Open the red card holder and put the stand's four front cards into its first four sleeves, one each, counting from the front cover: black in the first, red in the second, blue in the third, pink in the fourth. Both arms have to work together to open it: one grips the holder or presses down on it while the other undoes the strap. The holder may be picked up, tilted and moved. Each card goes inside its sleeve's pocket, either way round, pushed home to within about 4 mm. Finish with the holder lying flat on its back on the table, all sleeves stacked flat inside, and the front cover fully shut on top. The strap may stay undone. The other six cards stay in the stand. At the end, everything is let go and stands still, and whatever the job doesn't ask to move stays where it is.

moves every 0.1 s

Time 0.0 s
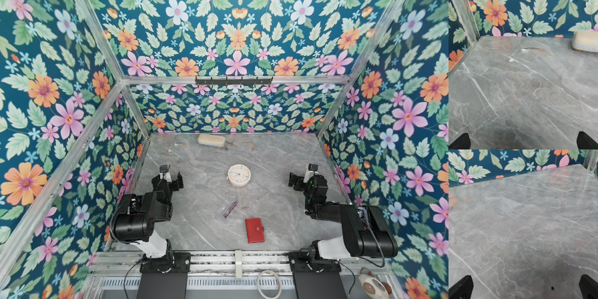C551 R592701373502543590598515491096 L428698377486530594599500515095

R491496489496499499500
R481493477492498499500
R475489468490497498500
R483495474491499499500
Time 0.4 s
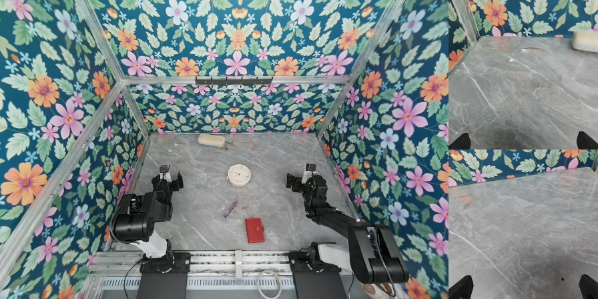C551 R585695368498544590599514496096 L428699377486530594599500515095

R487506470486501498500
R485510467482502498500
R478501462483501497500
R487495474489502498500
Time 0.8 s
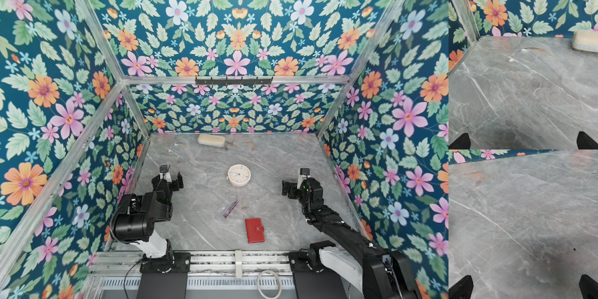C551 R577695358494555583599512499096 L428699377486530594599500515095

R491494474488504497500
R489497471486503497500
R482491466486502497500
R489490475491503497500
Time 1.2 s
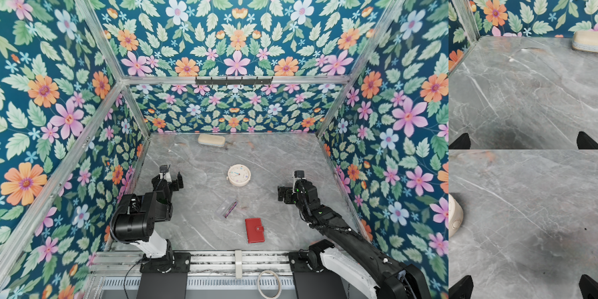C551 R569693350492564576599510501096 L428699377486530594599500515095

R492495473490505496500
R491499469488505496500
R485495466488503496500
R483494465489503497500
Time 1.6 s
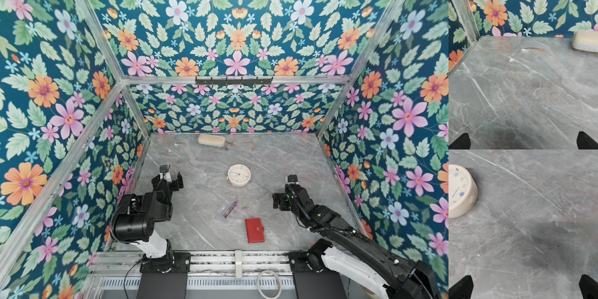C551 R561693340491573568600508504096 L428699377486530594599500515095

R485498465490505496500
R490502468490506495500
R490504469491507495500
R490504469492507495500
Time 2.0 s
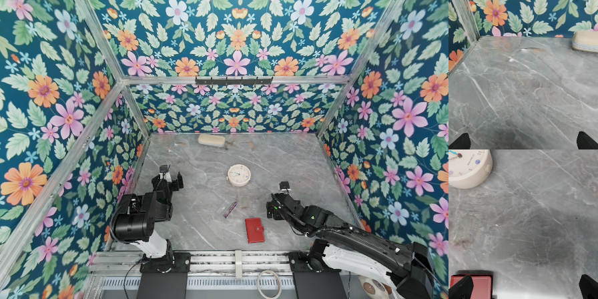C551 R553694329491581558600506506096 L428699377486530594599500515095

R489503471493506496500
R488502471494506497500
R487502472494506497500
R486502473494505497500
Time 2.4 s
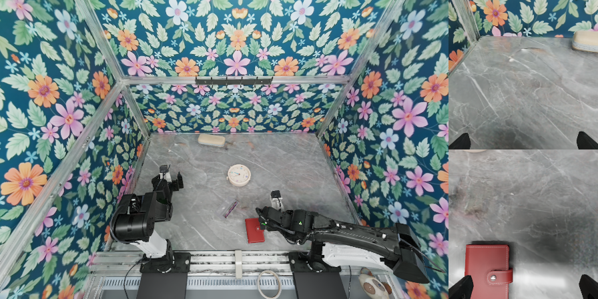C551 R545698318493586550600504508096 L428699377486530594599500515095

R485503473494505497500
R485503473494505497500
R484503472493503497500
R492501480495504498500
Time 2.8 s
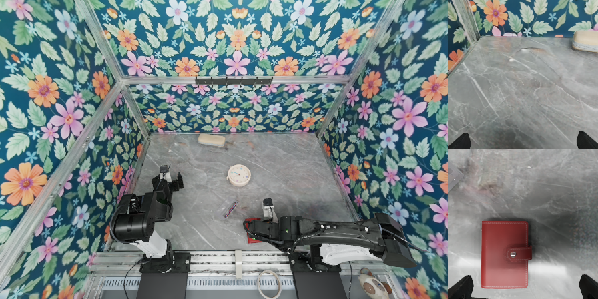C551 R538700310494590544600503507096 L428699377486530594599500515095

R495501484495503498500
R496501485495503497500
R495501485495501496500
R495500486496501496500
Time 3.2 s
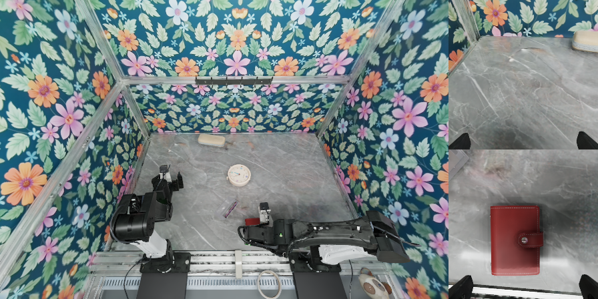C551 R534701305495592539600503506096 L428699377486530594599500515095

R498499489497501497500
R500499490498501497500
R501499491498501496500
R500499492498500496500
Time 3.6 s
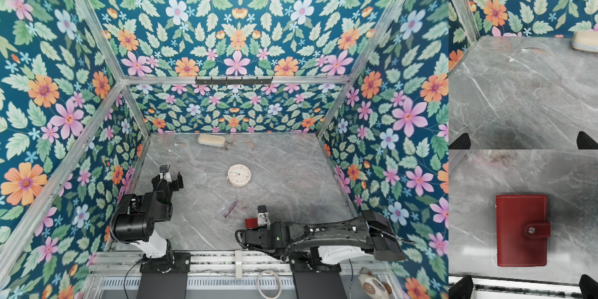C551 R532702302494593537600504506096 L428699377486530594599500515095

R500499493498500496500
R501498494499500496500
R503498496499500496500
R504497498500500496500
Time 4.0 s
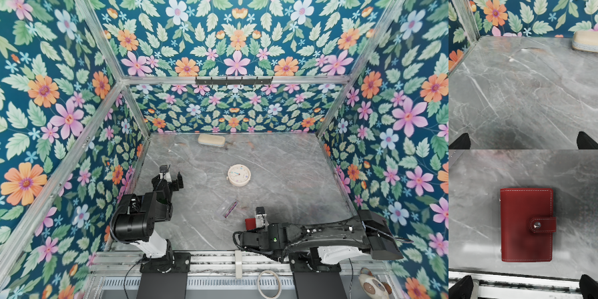C551 R531702301494594535600503507096 L428699377486530594599500515095

R506497499500501496500
R505497499501501496500
R506497499501500496500
R506497500501500496500
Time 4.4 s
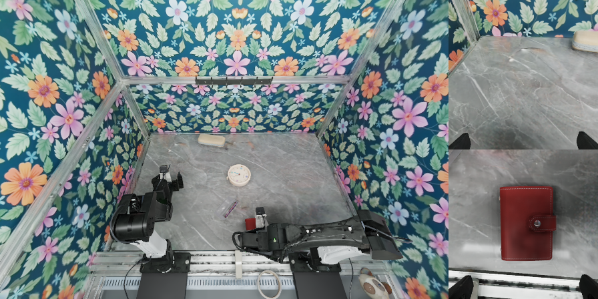C551 R531702300495594535600503506096 L428699377486530594599500515095

R506497501501500497500
R504497501
R503498501
R501499501
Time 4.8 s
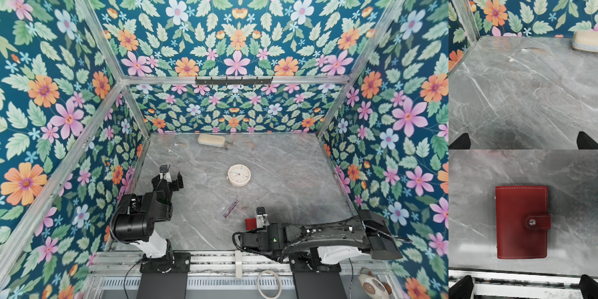C551 R532702300497594535600500506096 L428699377486530594599500515095

hold
hold
hold
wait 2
R498514505
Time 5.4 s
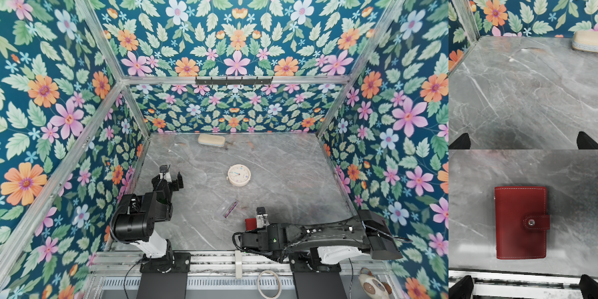C551 R532702300497594535600500506096 L428699377486530594599500515095

R496528507
R496537509
R497535508
R495527508
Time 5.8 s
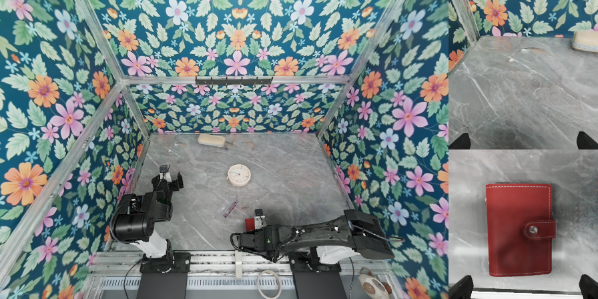C551 R532711302500594535600498506096 L428699377486530594599500515095

R494522507500498503500
R496516505
R498514504
R499514504
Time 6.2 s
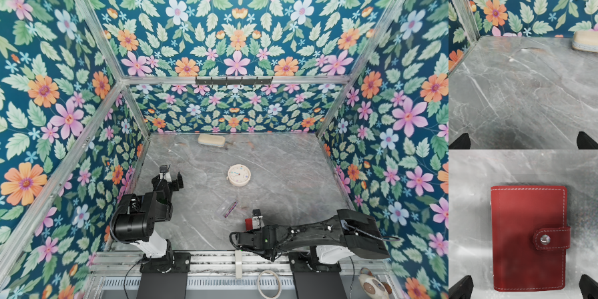C551 R530715303497593536600501506096 L428699377486530594599500515095

R502513504
R504513504
R503512503
R503512503
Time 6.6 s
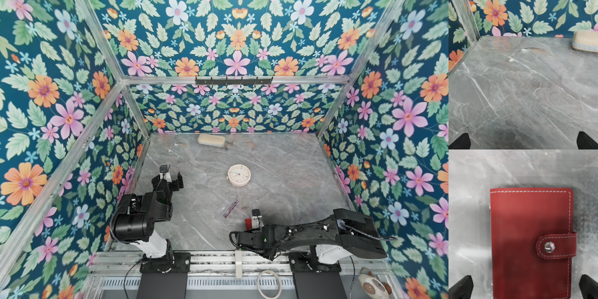C551 R529717304496593536600501506096 L428699377486530594599500515095

R504514503
R504514504
R504514504
R503510503
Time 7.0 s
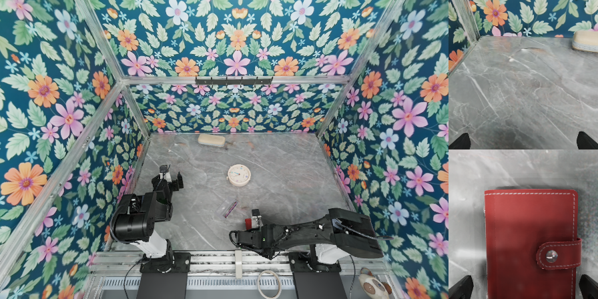C551 R529720305497593536600501506096 L428699377486530594599500515095

R503508501
R504506500
R505506500
R505506500
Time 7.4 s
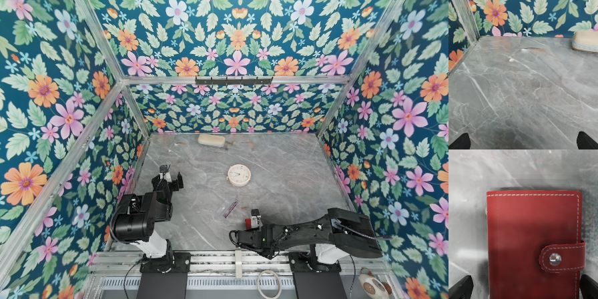C551 R529720305496593536600502507096 L428699377486530594599500515095

R505506500
R504504500
R503503499
R501502499
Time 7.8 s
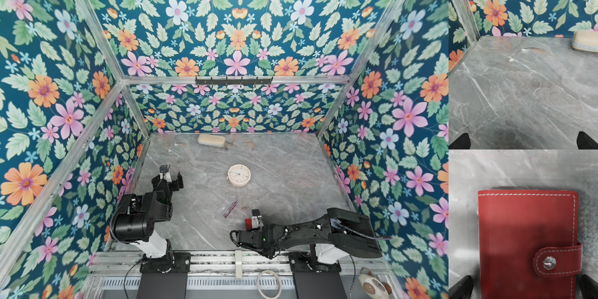C551 R530721305497593536600500507096 L428699377486530594599500515095

hold
hold
hold
R500500499499500500467
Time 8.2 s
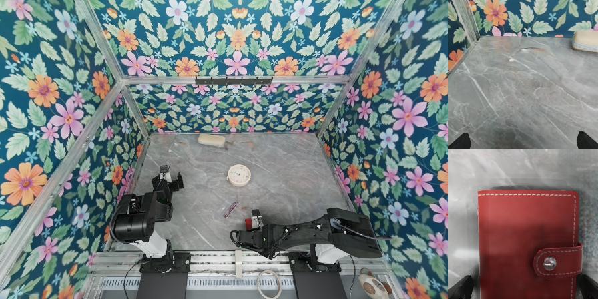C551 R530722305497593536600501507088 L428699377486530594599500515095

R500500499499500500467
R500500499499500500481
R500500499499500500488
R500500499499500500488
R500500499499500500488
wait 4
R508490504500497500490 L507494495498508501500
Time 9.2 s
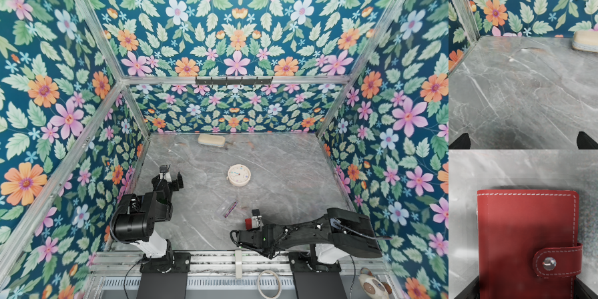C551 R530722305497593535600501508075 L428699377486531594599500515095

R516480510500494500490 L514489489496516503500
R527481518500491500490 L519485487496521504500
R534486523502487499490 L520486486495522504500
R538495524502484498490 L522496486492522504500
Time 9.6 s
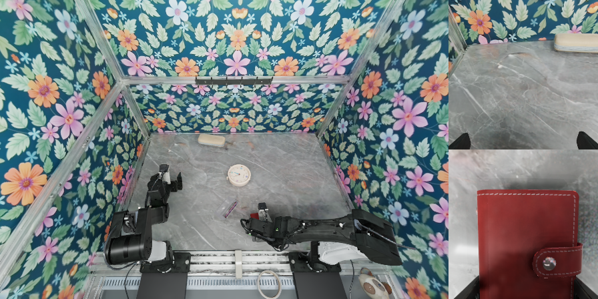C551 R539717311494594533599502512075 L432693374500532595600503499095

R526499516502485497490 L519502489492518502500
R520497517503484499490 L518498491494517502500
R519496521503482501490 L518492492495518503500
R527497526503482502490 L518485492497520503500
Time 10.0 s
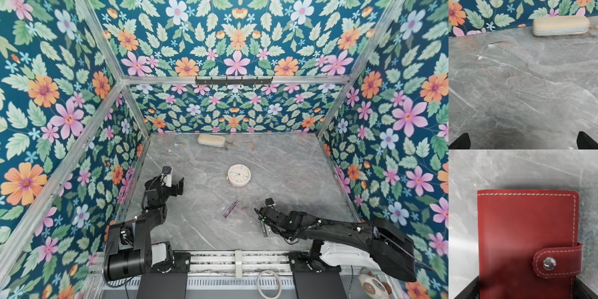C551 R551718316493595531598501522075 L436694370513539591599503484095

R517496520504485502490 L515484496499516503500
R512498518504482501490 L519486491497519503500
R512500520504480501490 L524488486495524503500
R510504519504486502490 L527485482495527504500
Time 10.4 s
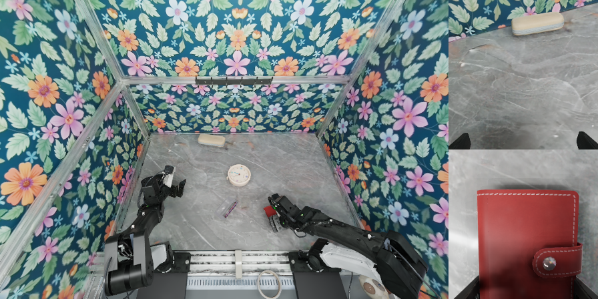C551 R560719321490595528595501530075 L441690367527543586595506468095

R501505513505488502490 L530484480495530504500
R490504507506489503490 L532490477493531504490
R490502508506493503490 L533494475492531503490
R492501509505496503490 L533496473493530503486
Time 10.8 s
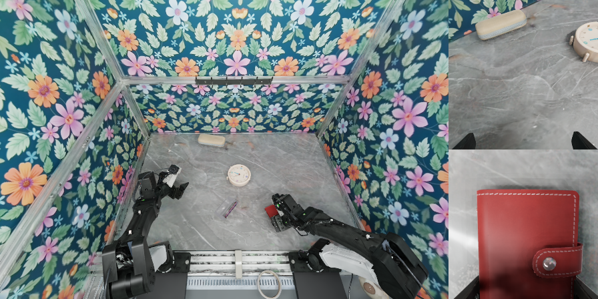C551 R561721322488595529593500538075 L449687362546549574583508444085

R493502508505498503490 L533497471493530503491
R493501506504498502490 L534498470493530502487
R493500505503498502490 L535498470492531502492
R494500505503499502490 L537500468492531501488
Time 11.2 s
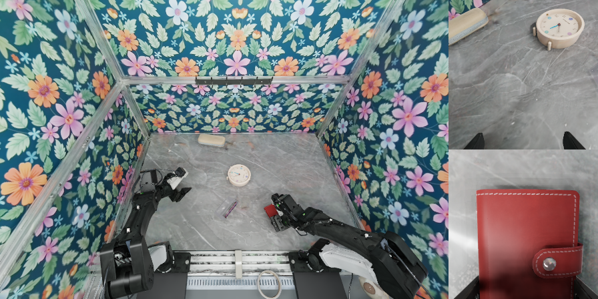C551 R560721323487595530592500539075 L457687356560556557565508425069

R495500505503499502490 L536500467492531501492
R495500504503499502490 L535499466492530501487
R496499503 L534498467491529501491
R497499503 L532497468492527500488
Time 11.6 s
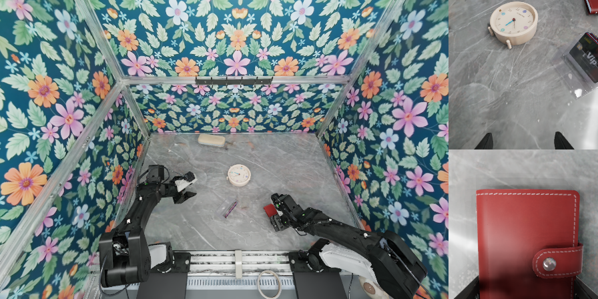C551 R560722323486594531592501539075 L467689348569563535541505409054

R498499502 L528497470492524499492
R498498502 L523496473492521499495
R499498501 L517494480494514497500
R499498501 L515494482495512497492
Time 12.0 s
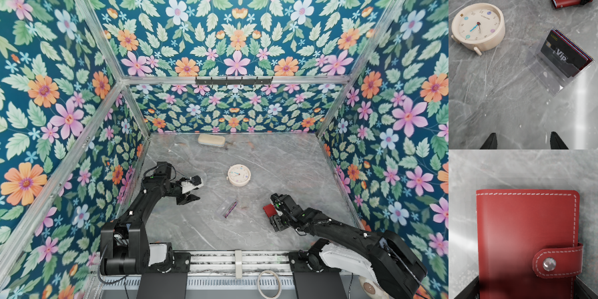C551 R559722323485594531592501540075 L472690343572567519524502403047

L513494483495510497492
L514494484494511497495
L513493486494510497500
L513494486494509497500
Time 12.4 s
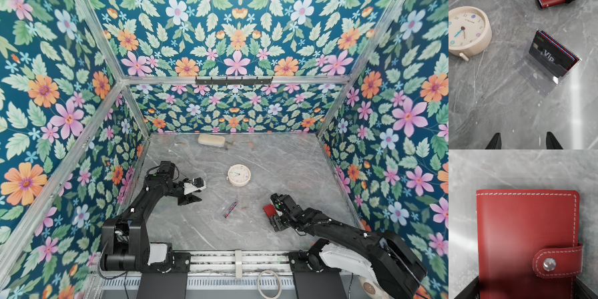C551 R559722323485594531592501540075 L475690340573568512516500401041

L512494485494509497500
L511494486495508498500
L508493489495506497500
L506493491495504497500
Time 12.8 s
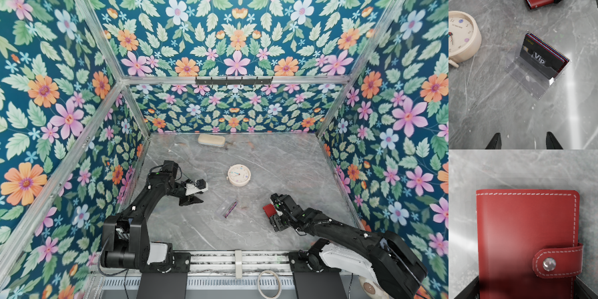C551 R559721323485594531592501540075 L477690338573568507510499400041

L505494492495502497500
L504494493495502497500
L504494493496502497500
L504495494496502497500
